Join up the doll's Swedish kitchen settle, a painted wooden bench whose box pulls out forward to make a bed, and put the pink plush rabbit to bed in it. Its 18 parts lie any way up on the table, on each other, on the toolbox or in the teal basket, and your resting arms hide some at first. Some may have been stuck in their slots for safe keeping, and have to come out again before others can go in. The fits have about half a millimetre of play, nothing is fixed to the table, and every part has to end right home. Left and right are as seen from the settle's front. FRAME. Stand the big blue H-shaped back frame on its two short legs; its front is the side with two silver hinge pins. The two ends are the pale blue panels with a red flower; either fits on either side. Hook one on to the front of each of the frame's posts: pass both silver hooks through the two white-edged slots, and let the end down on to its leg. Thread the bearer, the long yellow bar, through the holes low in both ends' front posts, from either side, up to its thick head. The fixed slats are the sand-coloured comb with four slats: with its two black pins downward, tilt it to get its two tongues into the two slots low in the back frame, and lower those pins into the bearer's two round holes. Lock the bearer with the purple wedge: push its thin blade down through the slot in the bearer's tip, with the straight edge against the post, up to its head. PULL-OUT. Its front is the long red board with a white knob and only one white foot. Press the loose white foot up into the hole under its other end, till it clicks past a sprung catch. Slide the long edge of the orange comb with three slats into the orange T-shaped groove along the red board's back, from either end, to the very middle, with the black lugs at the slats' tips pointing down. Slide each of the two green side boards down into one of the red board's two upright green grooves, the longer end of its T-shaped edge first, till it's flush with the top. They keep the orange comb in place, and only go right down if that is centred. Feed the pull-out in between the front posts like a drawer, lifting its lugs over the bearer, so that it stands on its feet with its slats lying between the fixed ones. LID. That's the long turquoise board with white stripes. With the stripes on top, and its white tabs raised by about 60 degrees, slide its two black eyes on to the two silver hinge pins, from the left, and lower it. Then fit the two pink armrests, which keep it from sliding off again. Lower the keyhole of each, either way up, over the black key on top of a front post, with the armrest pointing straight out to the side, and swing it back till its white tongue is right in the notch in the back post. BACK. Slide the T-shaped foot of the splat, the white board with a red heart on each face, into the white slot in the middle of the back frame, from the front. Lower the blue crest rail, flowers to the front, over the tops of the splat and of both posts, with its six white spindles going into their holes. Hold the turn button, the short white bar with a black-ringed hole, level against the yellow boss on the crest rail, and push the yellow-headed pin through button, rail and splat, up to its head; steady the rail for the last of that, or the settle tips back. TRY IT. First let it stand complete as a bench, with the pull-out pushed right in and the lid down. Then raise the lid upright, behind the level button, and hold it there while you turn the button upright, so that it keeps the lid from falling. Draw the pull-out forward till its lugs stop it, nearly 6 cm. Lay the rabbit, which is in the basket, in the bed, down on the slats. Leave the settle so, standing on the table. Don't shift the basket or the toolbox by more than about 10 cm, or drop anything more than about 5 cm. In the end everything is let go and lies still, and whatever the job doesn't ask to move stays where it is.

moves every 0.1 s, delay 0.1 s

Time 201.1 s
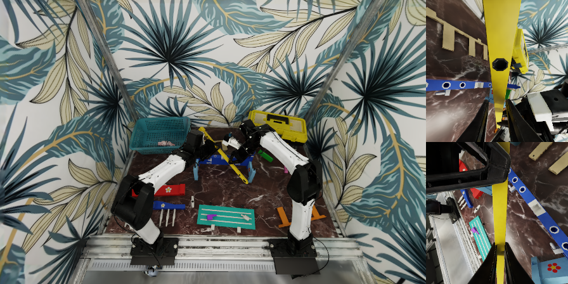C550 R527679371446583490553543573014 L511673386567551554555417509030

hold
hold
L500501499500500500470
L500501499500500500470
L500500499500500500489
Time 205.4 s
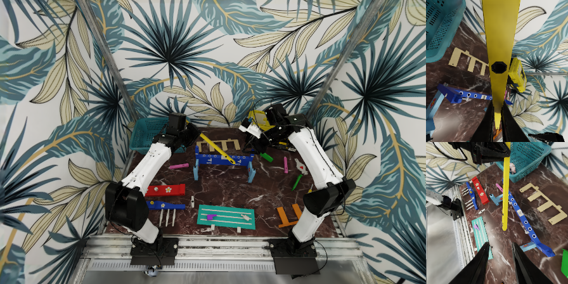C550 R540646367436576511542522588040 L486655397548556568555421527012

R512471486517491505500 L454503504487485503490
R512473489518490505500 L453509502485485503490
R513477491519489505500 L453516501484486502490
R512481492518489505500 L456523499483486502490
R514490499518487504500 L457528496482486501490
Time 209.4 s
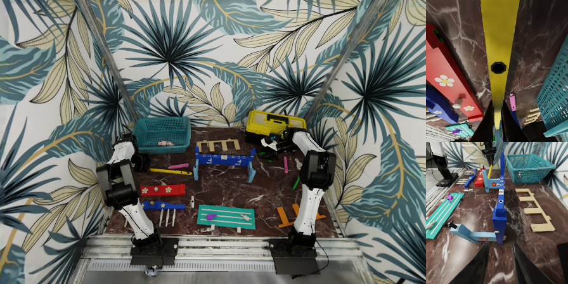C550 R568688388414552502502499600040 L419707373517598512505487599012

L506523487491496493490
L507524486491496493490
L507525485490496493490
L507523484490496493490
L507522485491496493490
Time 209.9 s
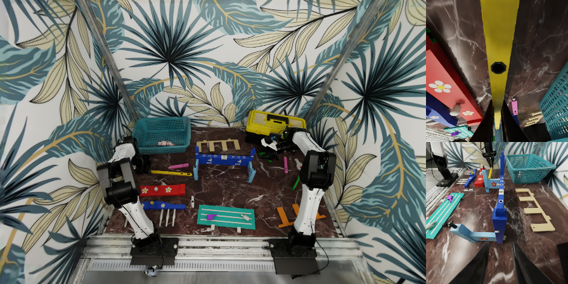C550 R568688388414552502502499600040 L419711373519598511504488599012

L507522485491496493490
L507521485491496493490
L506518486491496493490
L506515486491496494490
L507513486491497494490
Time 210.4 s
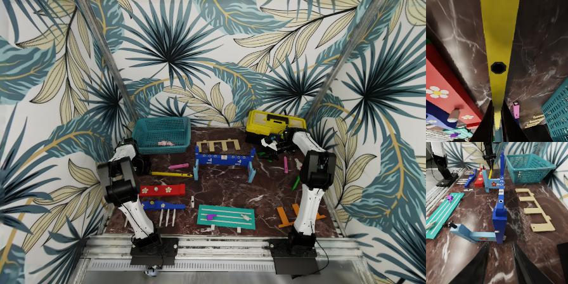C550 R568688388414552502502499600040 L419714372520597510503490599012

L507513486492497494490
L507513486491497494490
L507513486491497494490
L507511487492497495490
L505505490494498496490
L503501493497499498490
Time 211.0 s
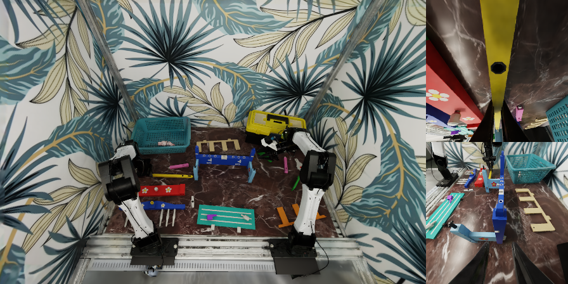C550 R568688388414552502502499600040 L420717370524597505500495600012

L502500496
L501500498
hold
hold
hold
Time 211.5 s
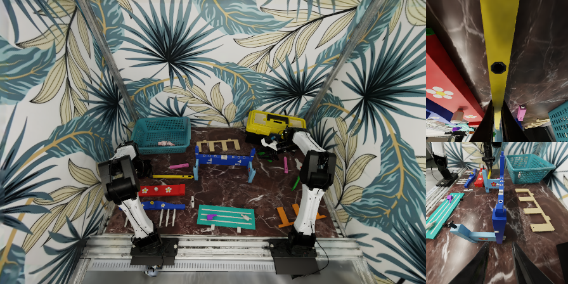C550 R568688388414552502502499600040 L421717369525597503499497600012

hold
R491504500500502500500
R485507499500503500500
R480509498499504500500
R481500499501503500500
R482492502504502500500
R486489503505502500500
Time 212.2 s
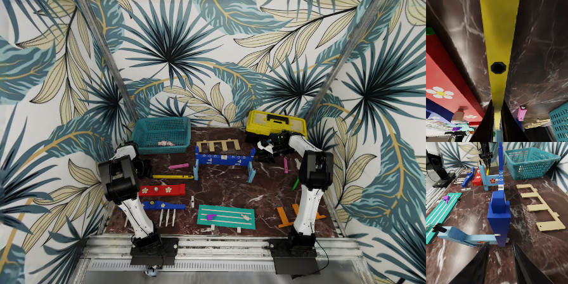C550 R565694388415552502504503600040 L421717368525597503499497600012

R487492501504502500500
R487493499503501500500
R487493499
R488492498
R488492498
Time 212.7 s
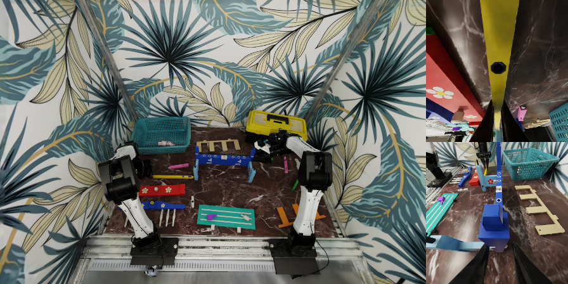C550 R561695389415552504506501600040 L421717368525597503499497600012

R491491497
R493490498
R495489497
R495489497
R495489496
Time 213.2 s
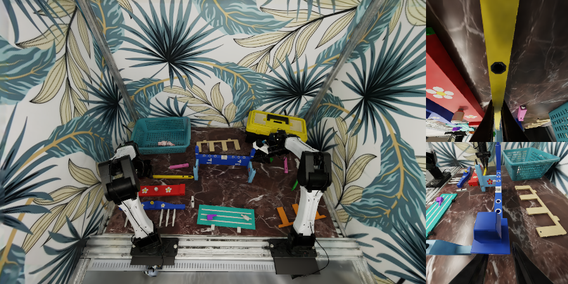C550 R560696389415552505506501600040 L421717368525597503499497600012

R495489496
R496490497
R498494499
hold
R500503499
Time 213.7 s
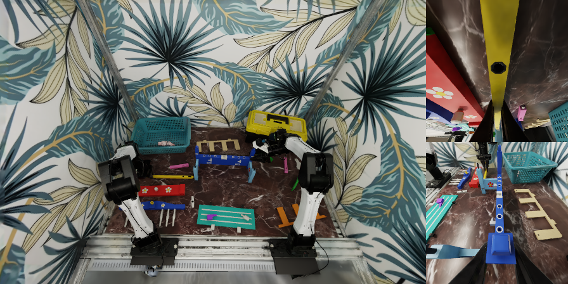C550 R558693388415552506506498600040 L421717369525597503499497600012

R500503500
hold
hold
hold
R500501500500500500460
R500501500500500500460
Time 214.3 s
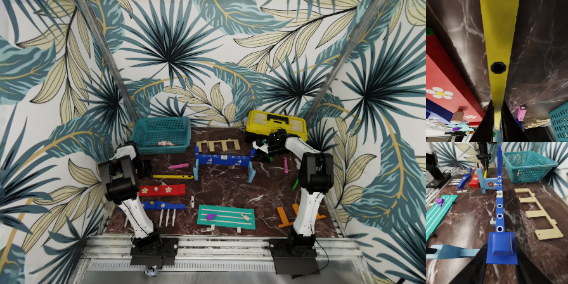C550 R558693388415552506506499600029 L421717369525597503499497600012

R500501500500500500483
R500501500500500500483
R500501500500500500483
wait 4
L501499503
L503499505500501500490
L503499507500502500490
L504498509499503500490
L504498511499503500490
L503500509498502500490
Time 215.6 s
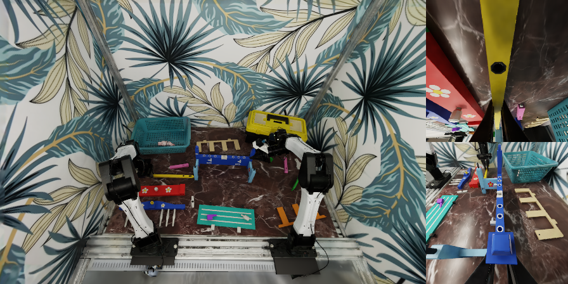C550 R558693388415552506506499600018 L421716370525597504501496600012

L503504503497501499490
L502507499496501498490
L502508498496501498490
L502508499496500499490
L501507499496500499490
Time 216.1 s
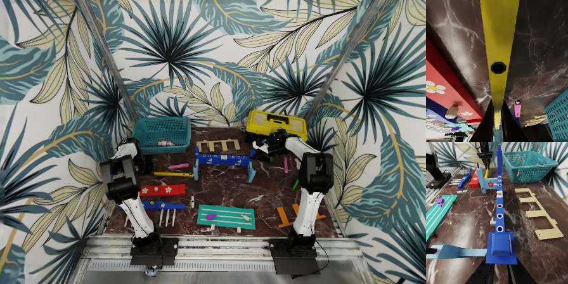C550 R558693388415552506506499600018 L422715372524597504502495600012

L501506499497500499490
L501502500
hold
hold
hold
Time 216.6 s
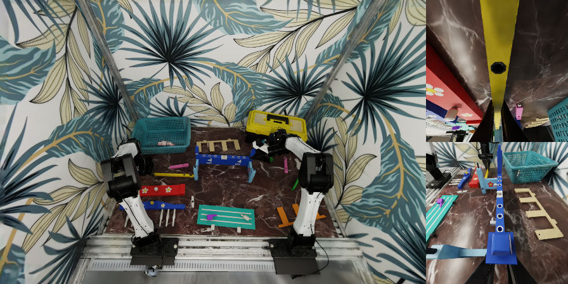C550 R558693388415552506506499600018 L422716372525597502502498600012

hold
hold
L501501500
L502501500
L502501501
L503501501
L502501501
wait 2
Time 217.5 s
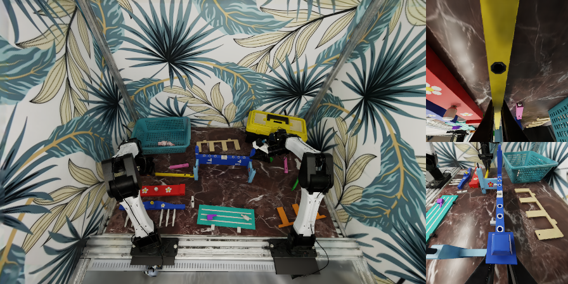C550 R558693388415552506506499600018 L423716372525597501503498600012

hold
hold
hold
L501501500
L502501500
L504502500
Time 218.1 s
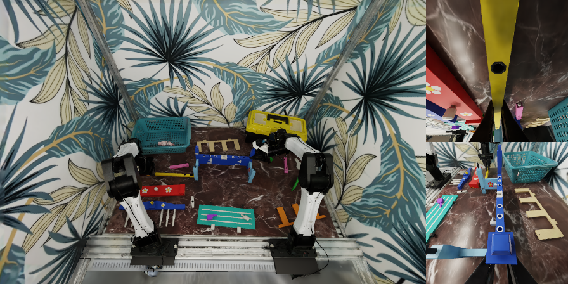C550 R558693388415552506506499600018 L423716372525597501502498600012

L505501499
L507501499
L508501498
L509500499
L509499499
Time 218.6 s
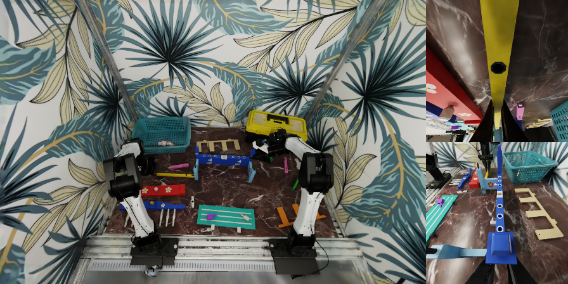C550 R558693388415552506506499600018 L425717372525597500503499600012

L507498500
L504498500
L502497500
L501496501
L501496501
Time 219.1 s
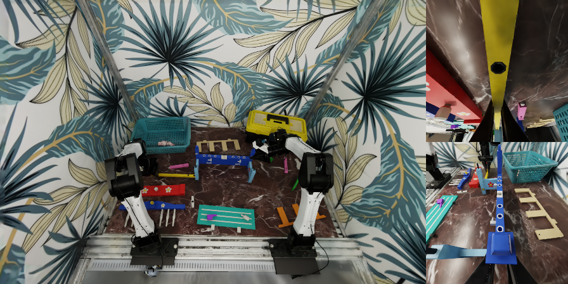C550 R558693388415552506506499600018 L428718372527596499503500600012

L500496501
L500496501
L500496502
L499496502
L499497501
L499498500
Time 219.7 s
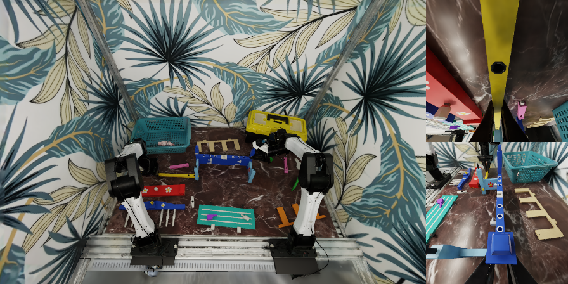C550 R558693388415552506506499600018 L428717372526597501503498600012

hold
hold
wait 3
L503500500
L506500500
L508500500
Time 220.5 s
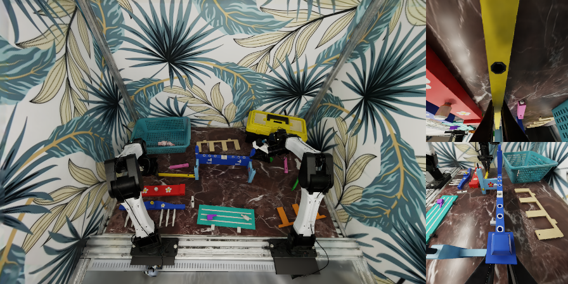C550 R558693388415552506506499600018 L428717372525597501502498600012

L510500501
L511500501
L511501500
L511501500
L509501500
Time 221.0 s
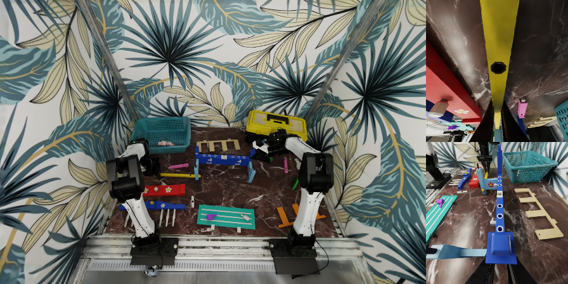C550 R558693388415552506506499600018 L431717371525597501502498600012

L510501500
L510501500
L511501501
L511501501
L511501500
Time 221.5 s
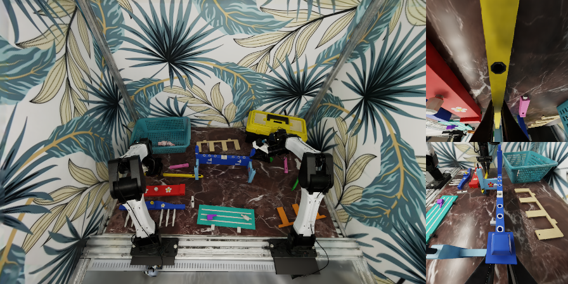C550 R558693388415552506506499600018 L434717371525597501502498600012

L511501500
L511501500
L510501500
L510501500
L510501500
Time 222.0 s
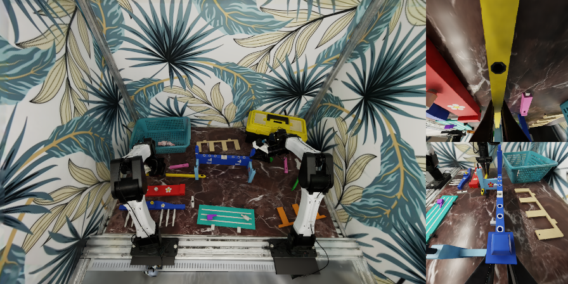C550 R558693388415552506507499600018 L438717371525597501502498600012

L511501500
L511501501
L511501501
L511501500
L511501500
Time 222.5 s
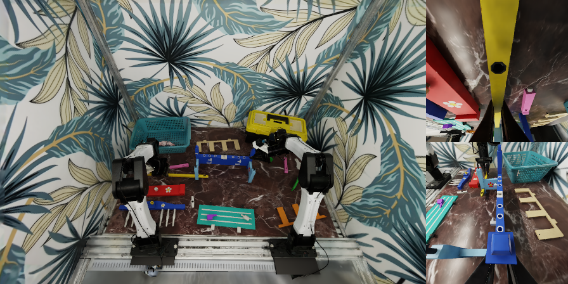C550 R558693388415552506507499600018 L442717371525597501502498600012

L510501500
L509501500
L510501500
L511501500
L511501501
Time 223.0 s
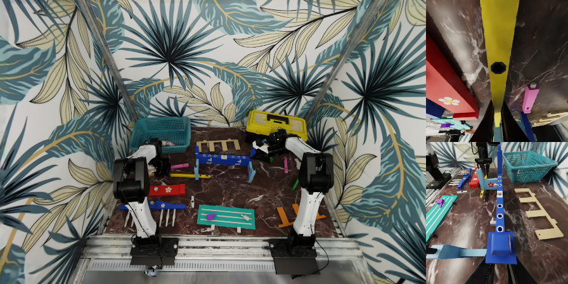C550 R558693388415552506507499600018 L445717371525597501502498600012

L511501500
L511501500
L511501500
L510501500
L509501500500501499490
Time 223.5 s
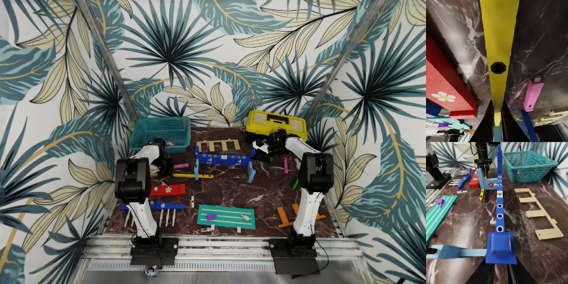C550 R558693388415552506507499600018 L449717371525597501502498600012

L510501500
L511501500
L512501500
L512501500
L511501500
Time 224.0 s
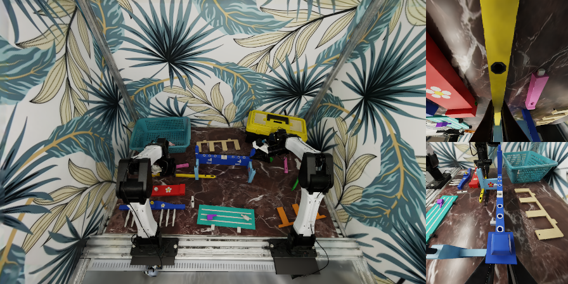C550 R558693388415552506507499600018 L452717371525597501503498600012

L511501500
L510501500
L510501500
L511501500
L511501500
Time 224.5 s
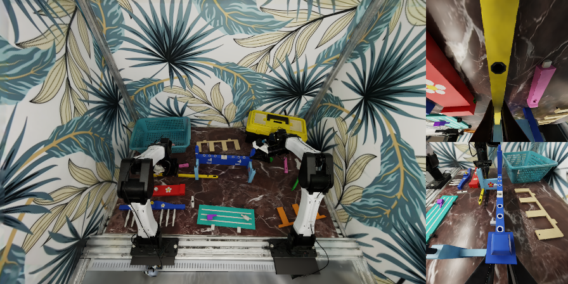C550 R558693388415552506507499600018 L455717371525597501503498600012

L511501500
L511501500
L511501500
L512501500
L510501500
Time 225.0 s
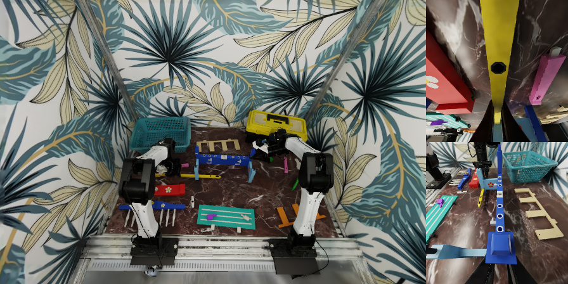C550 R558693388415552506507499600018 L459717371525597501503498600012

L510501500
L509501500
L510500500
L511501500
L511501500
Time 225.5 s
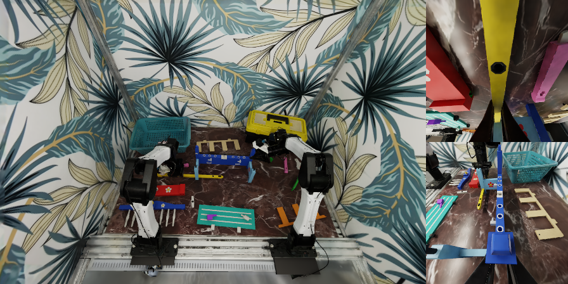C550 R558693388415552506507499600018 L463717370525597501502498600012

L511500500
L511501500
L509501500
L509501500
L509501500
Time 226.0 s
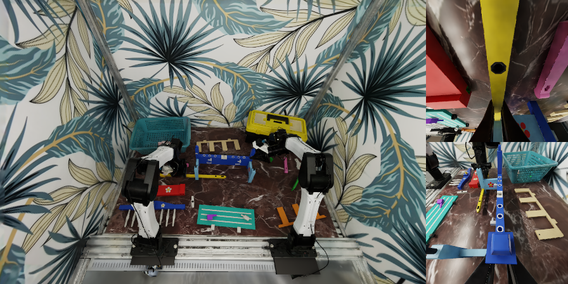C550 R558693388415552506507499600018 L466717370525597501502498600012

L511501500
L511501500
L511501500
L511501500
L511501500500501499490
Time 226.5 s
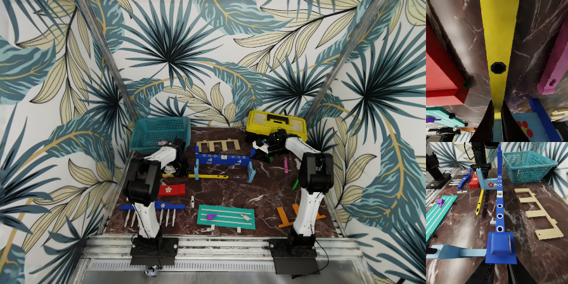C550 R558693388415552506507499600018 L470717370525597502502498600012

L509501500
L506501500
L505501500
L504501500
L504501500
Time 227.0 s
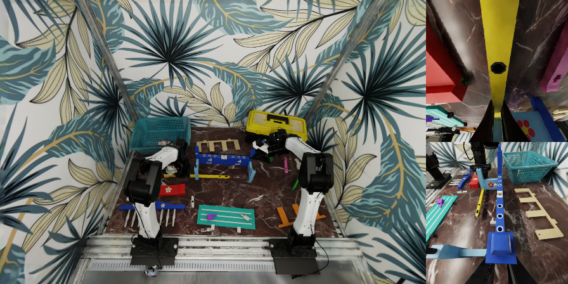C550 R558693388415552506506499600018 L472717370525597502502497600012

L504501500
L503501500
L502501500
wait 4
L500500499500500500490
L500500500500500500517
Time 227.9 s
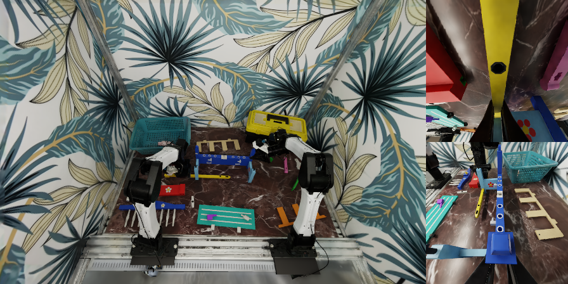C550 R558693388415552506506499600018 L472717370526597502502497600012

L500500500500500500517
L499500500500500500514
L498501500
L498501500
L498501500
